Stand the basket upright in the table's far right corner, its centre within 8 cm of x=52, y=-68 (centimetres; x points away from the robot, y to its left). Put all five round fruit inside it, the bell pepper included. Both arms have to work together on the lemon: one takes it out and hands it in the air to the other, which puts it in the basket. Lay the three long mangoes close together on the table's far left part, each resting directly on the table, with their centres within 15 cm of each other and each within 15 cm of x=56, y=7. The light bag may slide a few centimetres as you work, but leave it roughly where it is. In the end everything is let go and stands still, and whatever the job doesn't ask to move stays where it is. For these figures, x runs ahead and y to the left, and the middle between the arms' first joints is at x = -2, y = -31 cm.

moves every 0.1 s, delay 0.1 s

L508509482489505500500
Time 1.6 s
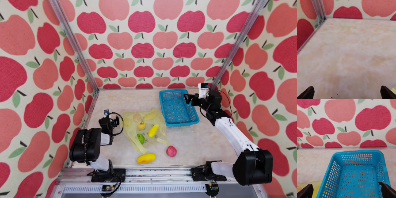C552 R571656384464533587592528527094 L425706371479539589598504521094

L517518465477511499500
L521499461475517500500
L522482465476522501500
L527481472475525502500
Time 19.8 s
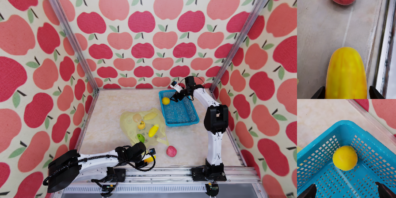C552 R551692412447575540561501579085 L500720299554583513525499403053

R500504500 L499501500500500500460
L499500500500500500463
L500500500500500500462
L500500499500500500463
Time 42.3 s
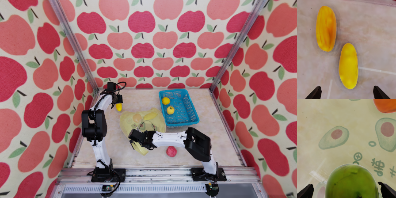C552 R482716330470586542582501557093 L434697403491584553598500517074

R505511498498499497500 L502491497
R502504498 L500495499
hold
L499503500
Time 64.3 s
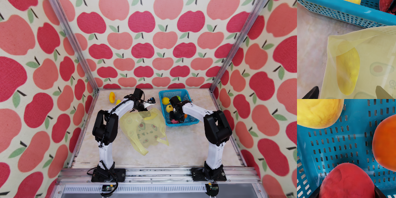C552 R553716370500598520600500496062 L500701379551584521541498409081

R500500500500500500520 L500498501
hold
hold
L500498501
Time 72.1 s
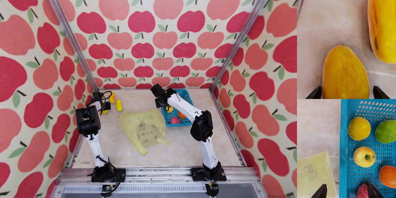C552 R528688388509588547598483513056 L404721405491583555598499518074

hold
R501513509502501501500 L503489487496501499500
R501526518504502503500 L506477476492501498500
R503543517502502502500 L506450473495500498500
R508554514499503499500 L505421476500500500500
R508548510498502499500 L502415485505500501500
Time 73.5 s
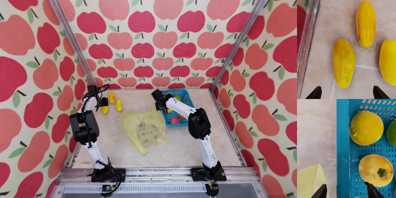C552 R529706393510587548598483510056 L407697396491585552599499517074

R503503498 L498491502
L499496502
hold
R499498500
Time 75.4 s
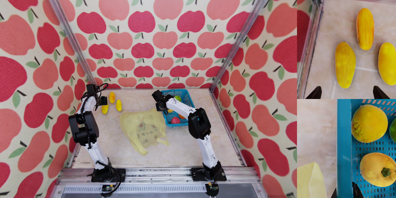C552 R530707393511588546598482511016 L406694397491583555599500517074

R499498501501501501485 L500503499
R498499500500501502486 L500503499
R497499500500501502486 L500503499
R508498506501499503490 L500503499
R519498511501498503490 L500503499
R535498516501498503490 L500503499
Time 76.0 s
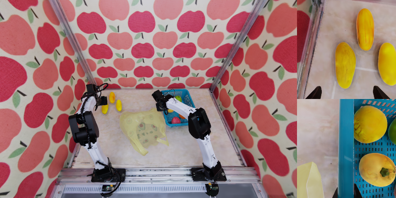C552 R531707393512587547597480512014 L406694397491583555599500517074

R548498520501498502490 L500503499
R553499520501498502490 L500503499
R551500518500497502490 L500502499
R548501515500496501490 L500503499
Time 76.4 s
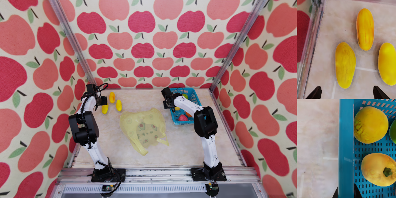C552 R547707399513587547598481509014 L406694397491583555599500517074

R545501513500495501490 L500502499
R546502512499495501490 L500502499
R547501513499496501490
R543502511499497501490
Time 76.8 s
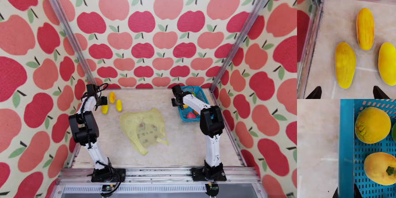C552 R563706404512587547598481509014 L406694397491583555599500517074

R538502509499497501490
R527503505499497501490
R520503503499497501490
R510503501499497501490
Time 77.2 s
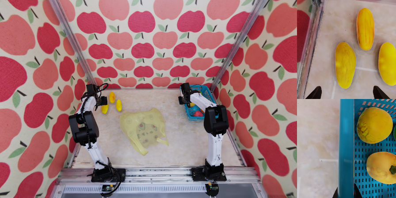C552 R576706408513587547598482507014 L406694397491583555599500517074

R504503499499497501490
R500503498499497501490
R500503498499497501490
R500503498499497501490
R500503498499497501490
R499504498499497501490
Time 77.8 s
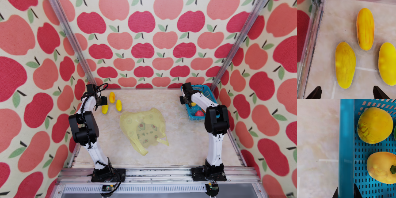C552 R578706409513587547598482508014 L406694397491583555599500517074

R499503498
R498502498
R497502498
R497502498
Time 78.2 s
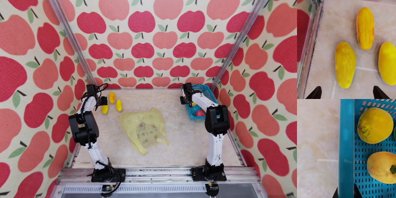C552 R578706409512587548598481509014 L406694397491583554599500517074

R497502498
R497502499
R496502499499499501540
R497502499499499501540
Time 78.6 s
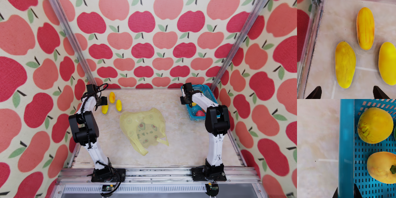C552 R578706409511587548598483510018 L406694397491583554599500517074

R499501499499500499537
R505499500500502496508
R508499501501503494500
R509499502501503495500
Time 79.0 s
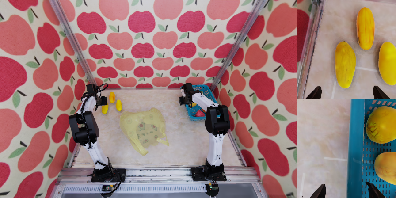C552 R576707408505589546598488513059 L406694397491583554599500517074

R508498502501503495500
R507498502501502496500
R505487490497502497500
R503475477493502497500
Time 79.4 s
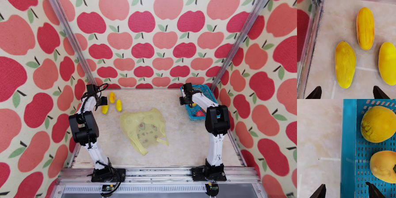C552 R578707408509588546598484511059 L406694397491583554599500517074

R499447477496501499500
R494418483502500500500
R491413492507499502500
R491424495508499502500
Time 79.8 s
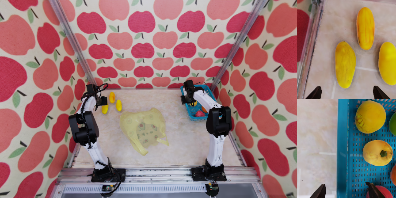C552 R578695403512590542598482510059 L406694397491583554599500517074

R495459492503500501500
R497486492
R498499493
R497497496
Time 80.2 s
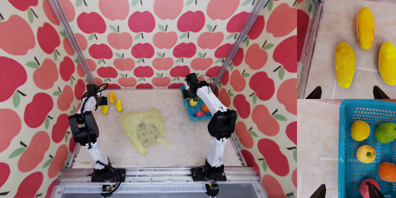C552 R577681402511588547598482510059 L406694397491583554599500517074

R496496499
R496495500
R497495501
R498495501
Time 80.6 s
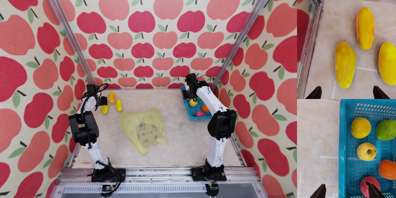C552 R577681402511588546598482510059 L406694397491583554599500517074

R499496501
R499497501
R499497501
R499497501
R499498500
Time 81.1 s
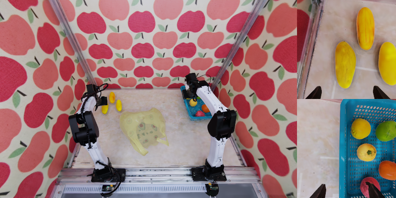C552 R577681402511588546598482510059 L406694397491583554599500517074

hold
hold
hold
hold
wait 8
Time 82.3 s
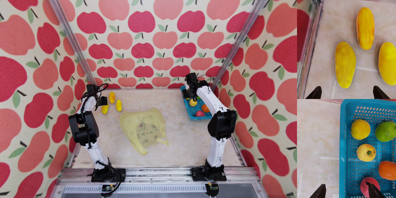C552 R576680402511588547598483509059 L406694397491583554599500517074

done
